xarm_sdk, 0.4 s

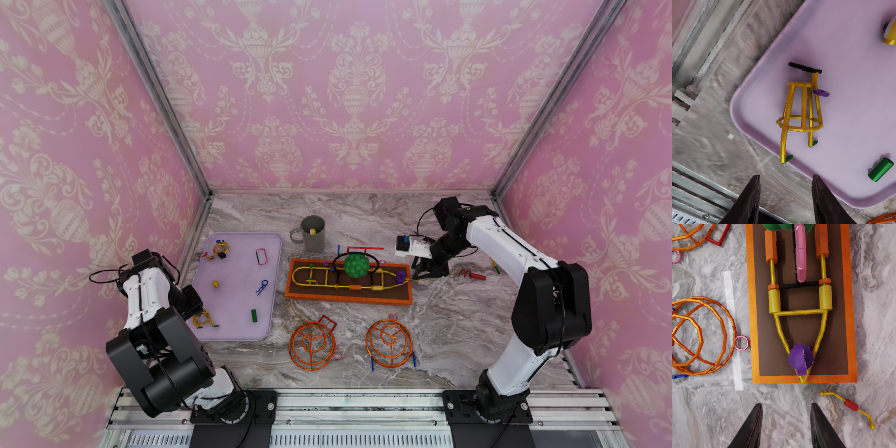R 310 -165 136, -4 44 -90, 99 -12 -10, 34. L 191 446 98, 4 1 -100, 66 -75 2, 37. Camera -120 58 882, 63 0 -78, 0 -100 0
right.set_servo_cartesian([309.5, -164.9, 135.9, -173.5, -25.5, 80.1])
right.set_gripper_position(311)
left.set_servo_cartesian([191.2, 446.4, 98.0, 179.0, -2.2, 41.4])
left.set_gripper_position(338)

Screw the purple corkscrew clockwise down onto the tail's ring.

right.set_servo_cartesian([325.9, -154.1, 130.1, -180.4, -29.6, 91.1])
right.set_gripper_position(319)
left.set_servo_cartesian([191.2, 446.3, 98.0, 179.0, -2.2, 41.3])
